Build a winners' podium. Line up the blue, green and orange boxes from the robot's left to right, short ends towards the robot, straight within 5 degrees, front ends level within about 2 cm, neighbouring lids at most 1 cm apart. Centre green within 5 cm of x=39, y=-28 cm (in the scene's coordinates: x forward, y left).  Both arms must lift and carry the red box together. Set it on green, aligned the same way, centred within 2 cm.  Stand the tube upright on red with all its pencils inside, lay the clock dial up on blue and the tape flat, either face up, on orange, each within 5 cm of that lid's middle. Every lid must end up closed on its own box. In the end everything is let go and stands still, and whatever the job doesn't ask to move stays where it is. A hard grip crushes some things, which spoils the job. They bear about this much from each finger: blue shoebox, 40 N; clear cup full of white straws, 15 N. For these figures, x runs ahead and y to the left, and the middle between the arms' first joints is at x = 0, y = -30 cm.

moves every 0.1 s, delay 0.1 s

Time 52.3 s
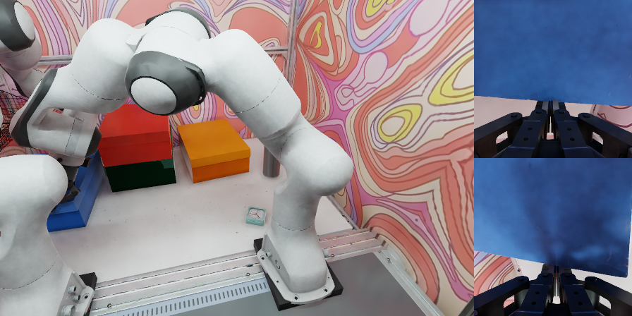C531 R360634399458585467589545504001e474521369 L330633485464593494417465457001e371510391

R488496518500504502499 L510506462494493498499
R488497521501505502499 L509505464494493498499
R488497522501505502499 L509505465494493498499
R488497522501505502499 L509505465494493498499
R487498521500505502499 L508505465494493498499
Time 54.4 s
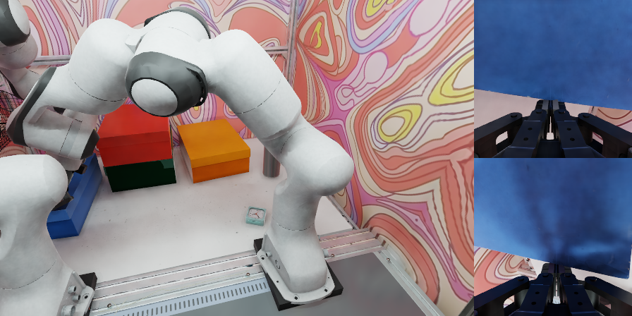C531 R359633390457581459589546499001e474521367 L331633477465593490418464454001e372507388

R503478484e513488488 L502473510
R510469488500502499499e520480489 L504466509501498498499
R519463494499504499499 L508464508502496497499
R531468507497508498499 L512473504503494495499
R541476519497510497499 L516483500504491493499
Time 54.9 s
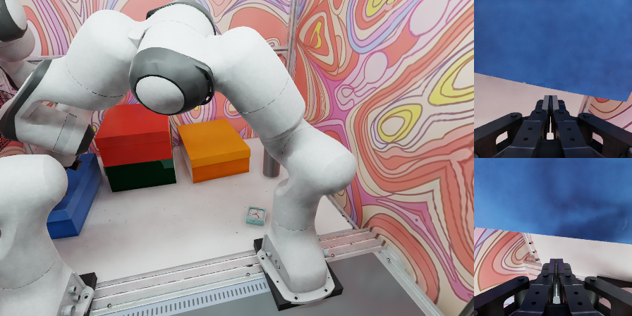C531 R359625387456580460588547498001e478518364 L331625478465593490420465452001e373505385

R544483524497511497499 L516492498504491492499
R546488527498511497499 L517499494504490491499
R547490526498512497499 L518501493505488491499
R547490526498512497499 L519502492505487491499
R537491517498509498499 L516501496505490494499
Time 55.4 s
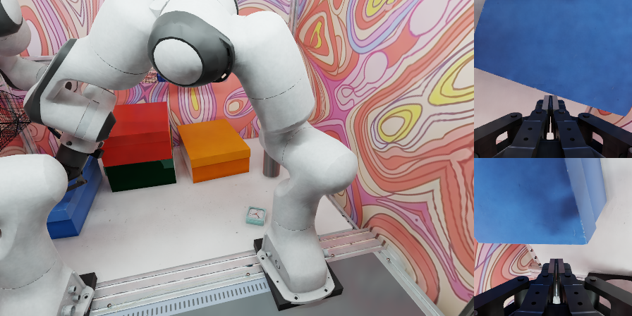C531 R372620397452580464588546484001e486509367 L336622475474596489423473442001e375502381

R537491517498509498499 L516500497506490494499
R538491519498509498499 L517500498507489493499
R541491524498511498499e531479512 L519500498507488492499
R534492517498508498499e526483510 L514500500507490494499
R535492518498509498499 L514500500507490495499
